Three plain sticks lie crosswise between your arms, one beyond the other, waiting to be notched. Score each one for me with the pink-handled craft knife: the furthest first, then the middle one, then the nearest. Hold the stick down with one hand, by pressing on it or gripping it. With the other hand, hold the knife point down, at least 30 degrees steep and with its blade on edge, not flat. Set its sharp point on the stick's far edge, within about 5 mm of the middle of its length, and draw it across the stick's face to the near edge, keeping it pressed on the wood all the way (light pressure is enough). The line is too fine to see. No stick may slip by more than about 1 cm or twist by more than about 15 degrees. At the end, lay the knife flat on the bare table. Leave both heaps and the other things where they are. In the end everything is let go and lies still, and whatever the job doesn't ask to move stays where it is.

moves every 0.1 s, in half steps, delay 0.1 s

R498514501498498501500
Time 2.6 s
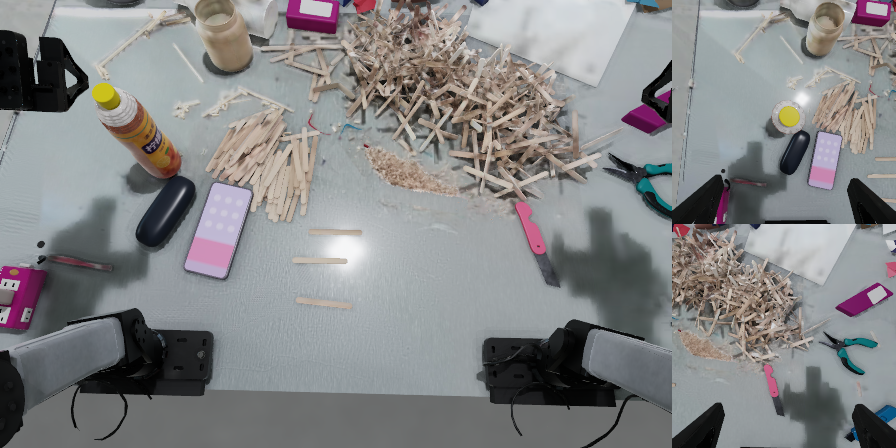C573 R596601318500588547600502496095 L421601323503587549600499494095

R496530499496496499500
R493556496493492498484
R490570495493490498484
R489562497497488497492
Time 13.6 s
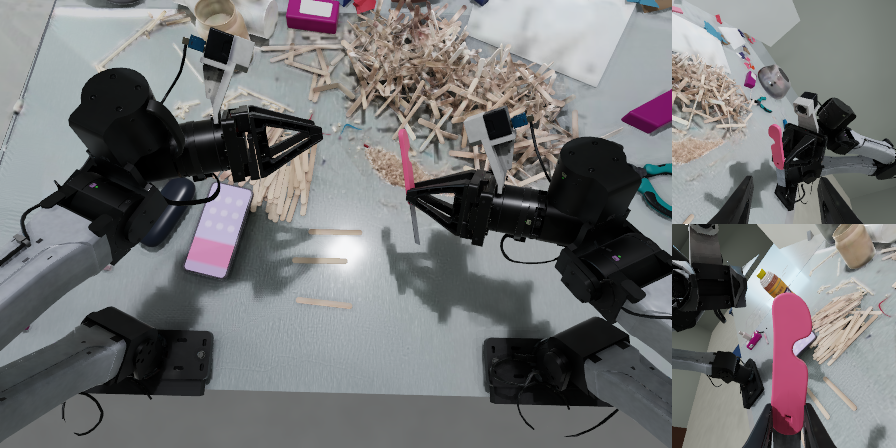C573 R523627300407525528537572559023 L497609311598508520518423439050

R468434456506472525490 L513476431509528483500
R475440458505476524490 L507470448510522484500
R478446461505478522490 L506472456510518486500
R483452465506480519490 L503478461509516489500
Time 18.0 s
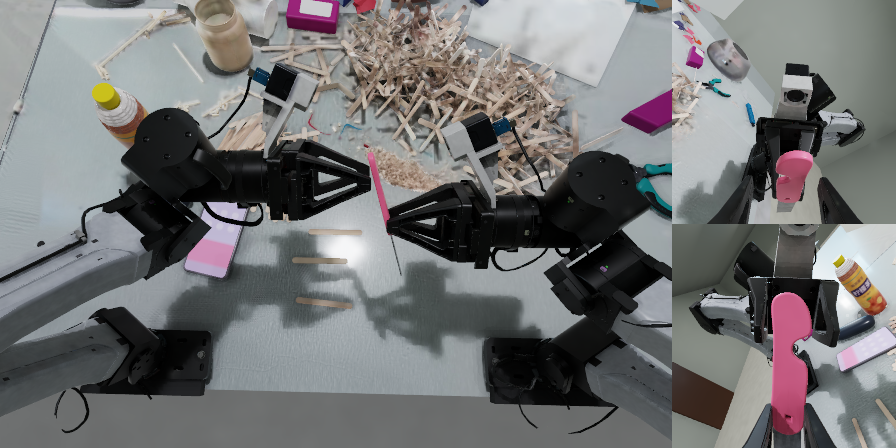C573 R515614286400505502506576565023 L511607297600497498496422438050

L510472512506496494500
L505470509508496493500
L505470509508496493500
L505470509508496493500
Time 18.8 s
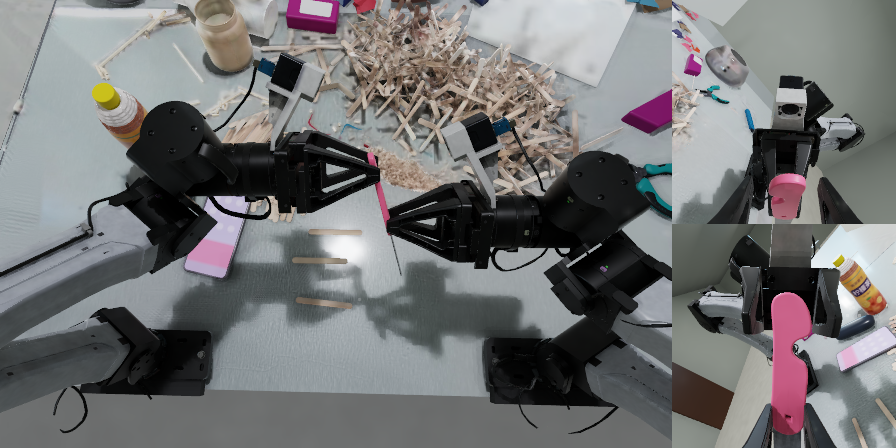C573 R515614286400505502506576565023 L512604298600494499495423436050

hold
hold
hold
L500500500500500500460
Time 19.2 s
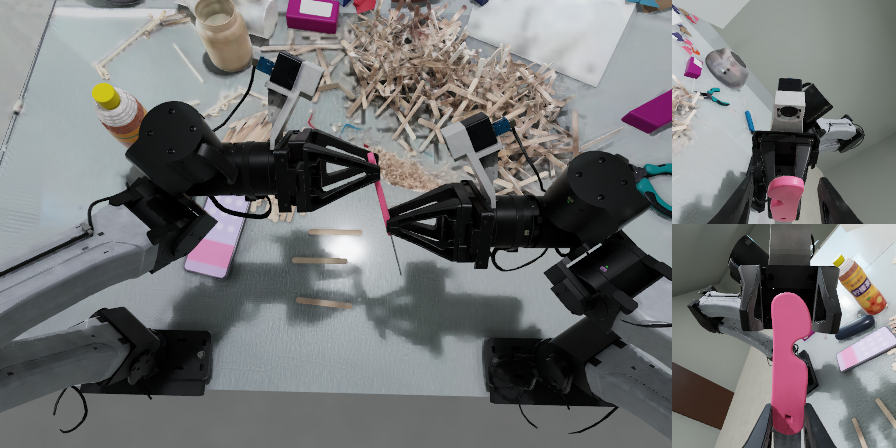C573 R515614286400505502506576565023 L512604299600494499495424436050

L500500500500500500460
L500500500500500500470
L500500500500500500478
L500500500500500500478
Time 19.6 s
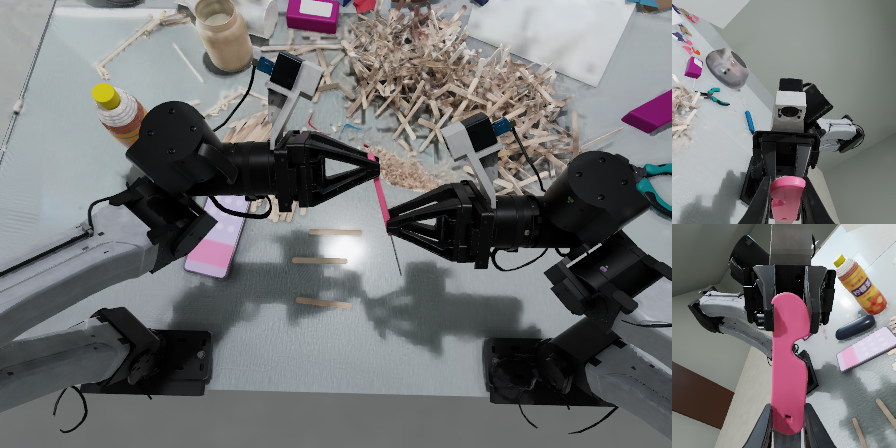C573 R515614286400505502505576565023 L512604299600494500495424436024

L500500500500500500478
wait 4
R500500500500500500524
R500500500500500500524
R500500500500500500520
hold
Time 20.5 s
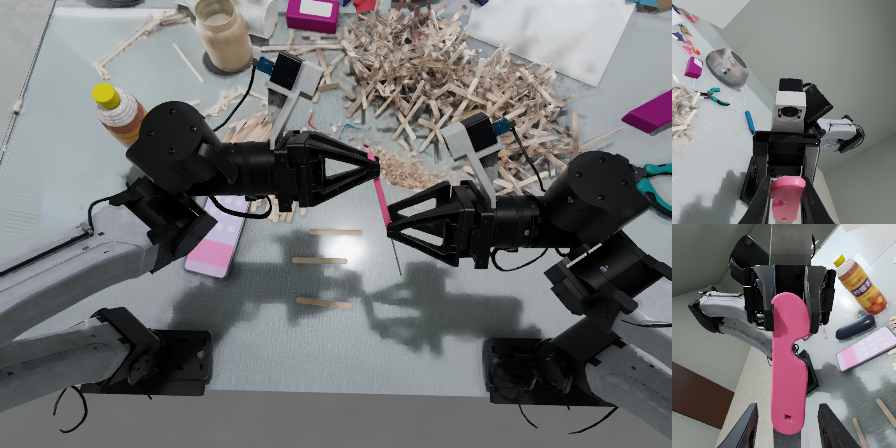C573 R515614286400505502505576565046 L512604299600494500495424436024

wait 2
R509498501
R518496503
R536496510500504500500
R551492516499506498500
R551504530496514493500 L500502500499500502490
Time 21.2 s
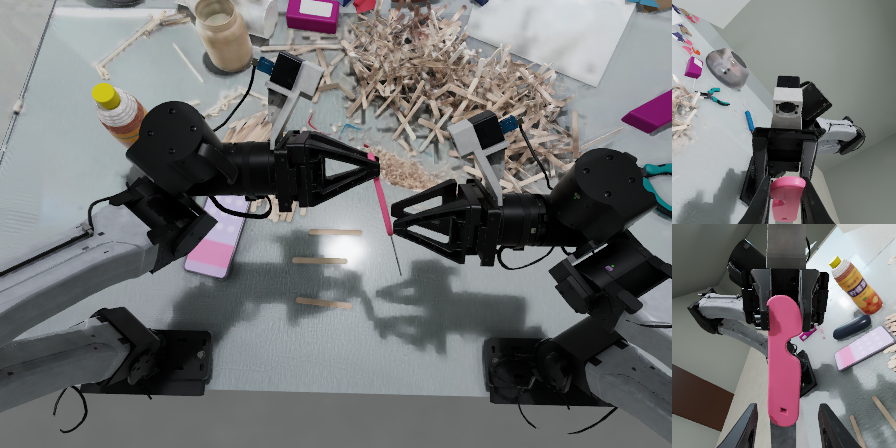C573 R519613289400506506508576565046 L512604299600494500495424436024

R543518539492520488500 L500504500
R536538550488526481500 L505518496491496513490
R536550556486532475500 L508532493486492523490
R541558561486538469500 L512548490479488534490
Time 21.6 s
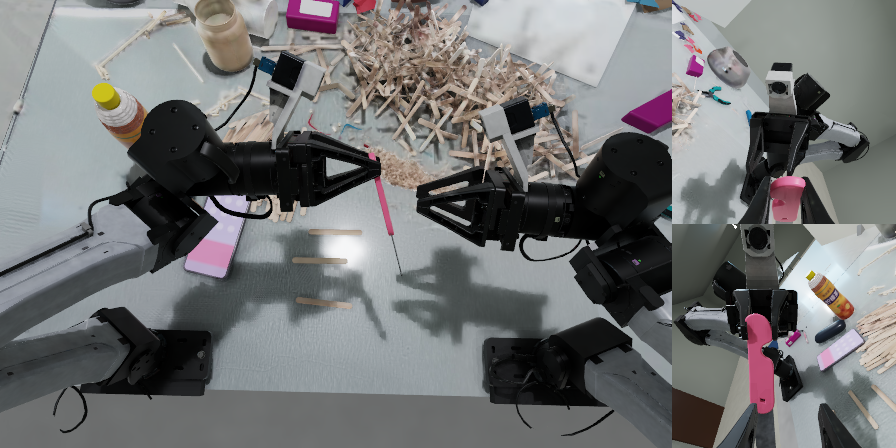C573 R525616295402513517521577560046 L514605298600498501499421439024

R548564561485540465500 L509558489477486541490
R556570554484540461500 L510572491475482547490
R561574548483540459500 L508582493471482551490
R567576536483536457500 L506586492470480553490
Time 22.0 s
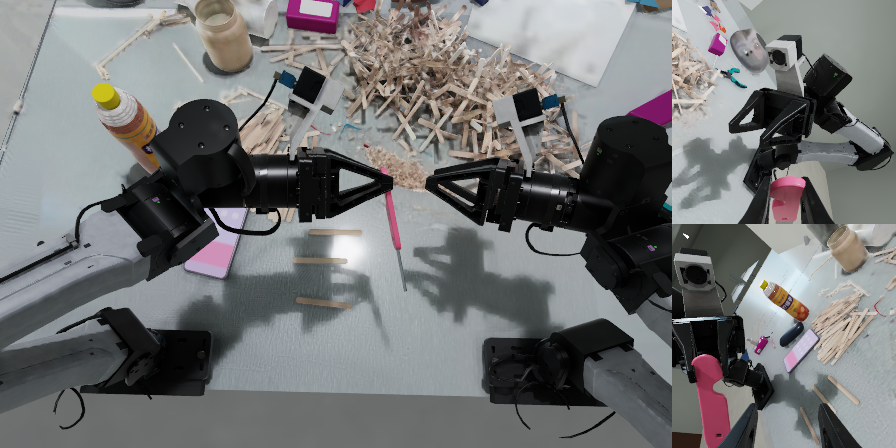C573 R532624304411531534545575548046 L517612296598516505517416448024

R571576528480534456500 L504586493470480553490
R577576518480532454500 L504588493469480556490
R580574509479528452500 L502594493467480556490
R584572495477524451500 L500596492465480557490
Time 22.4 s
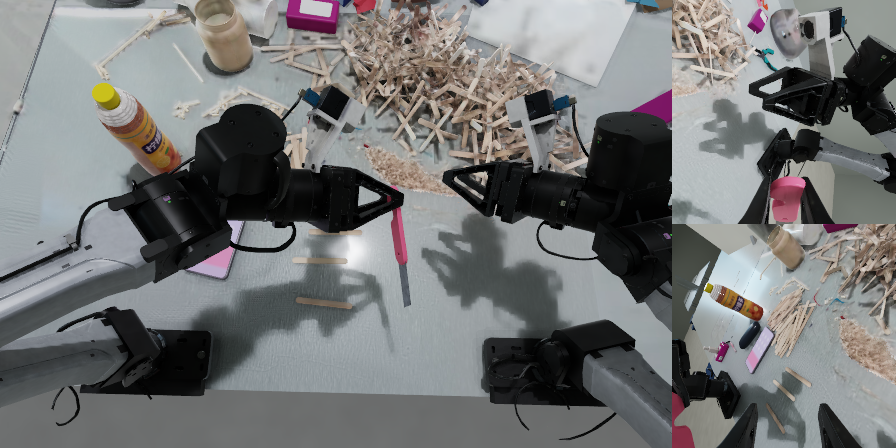C573 R542633308426551544566567533046 L520621295591539510540417461024

R586570486474522449500 L497594489466480554490
R588566473472518450500 L496590487466480554490
R589564462470514449500 L493586485466478554490
R585556455468512451500 L493584483466478554490
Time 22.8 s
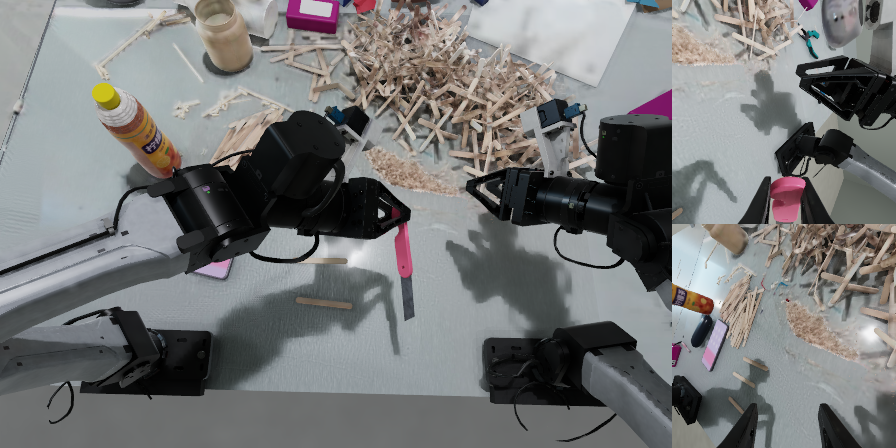C573 R554642307445572543583552519046 L523632293578561509562425477024

R579550451468508456500 L491584484466478554490
R562538458475506466500 L488584483466478554490
R546528465480504475500 L486584481464480555490
R526518475487502485500 L483582478465480557490
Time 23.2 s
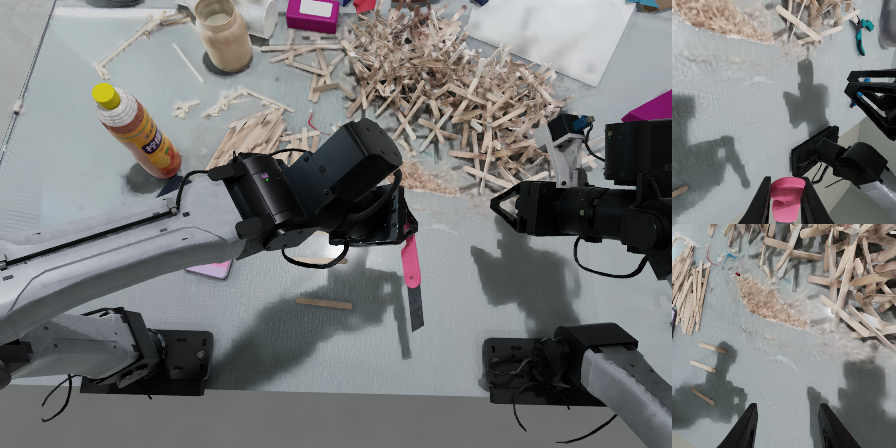C573 R563647302461585536592537511046 L526642292562578505579439493024

R516510485491502492500 L482580474465480557490
R512506490494502495500 L479580473465480557490
R508504493 L476580470465480557490
R506504494 L472580471466480559490
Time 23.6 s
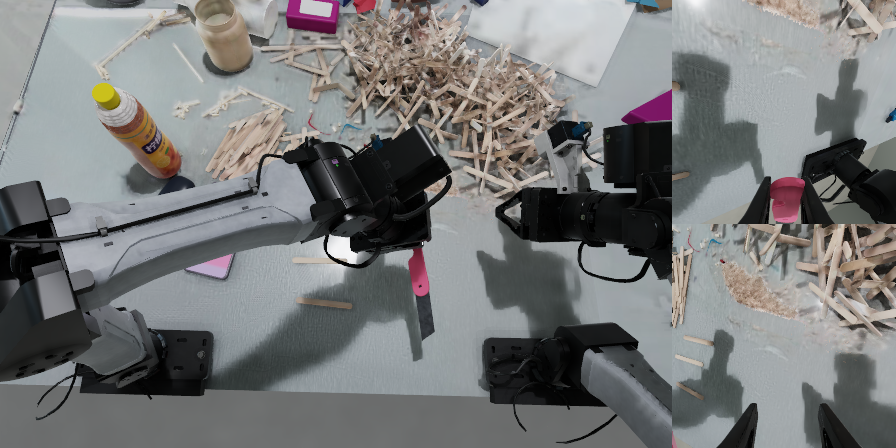C573 R564648300464587534593535511046 L529651290543590497590457507024

R506502494 L472578469464480561490
R505502496 L469574468464480561490
R503502497 L466572464464480561490
L460570464468484554490
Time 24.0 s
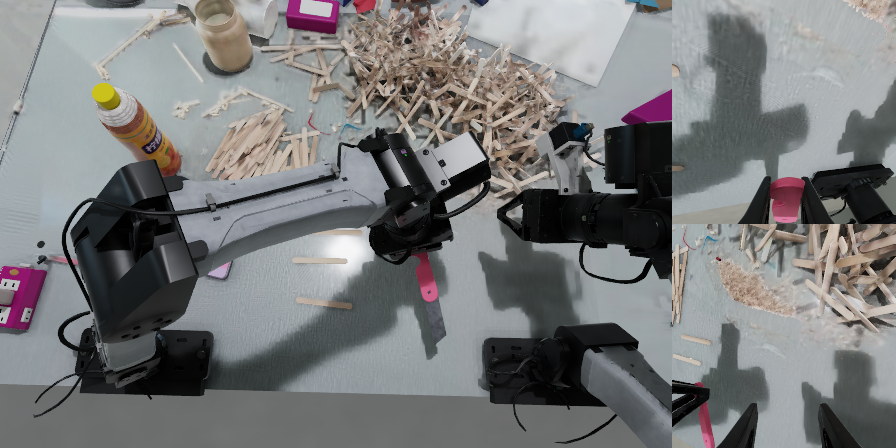C573 R565648300465588533593534509046 L533662290524596488596479519024

L455568463471486549490
L450562467478490536490
L455554470483494528490
L460542472486496521490
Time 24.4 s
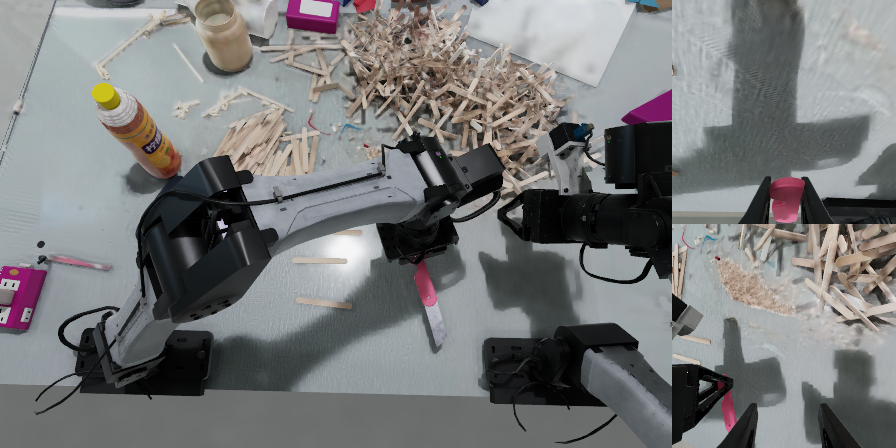C573 R565648300465588533594534509046 L532670288512598482596492525024

L463542474487498519490
L461546474487498519490
L461546474487498519490
L463540474488498516490
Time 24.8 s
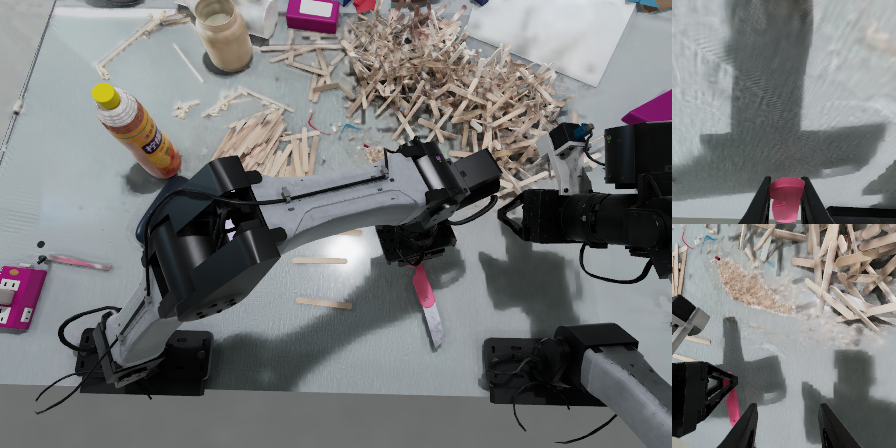C573 R565648300465588533594534509046 L532673288512598482596493525024

L463538474488498516490
L463538474488498516490
L463536476488498516490
L463534476488498516490
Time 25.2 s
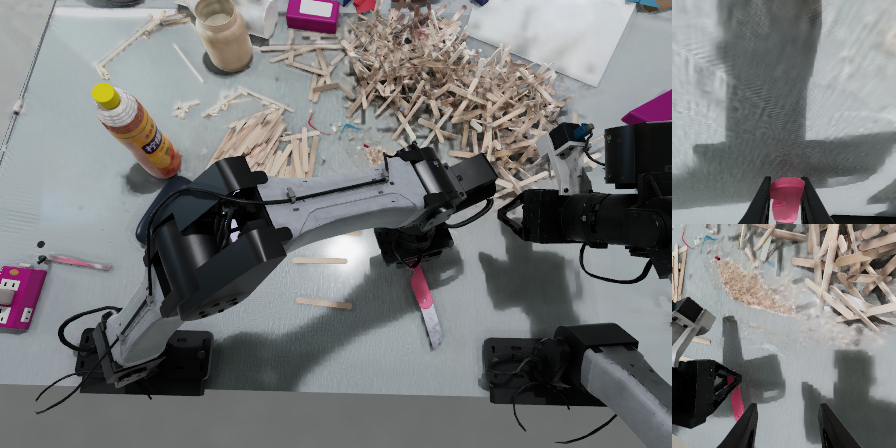C573 R565648300465588533594534509046 L532675288512598482596493526024

L463530474486500517490
L461528474487500519490
L461526474487498519490
L461524474487498519490
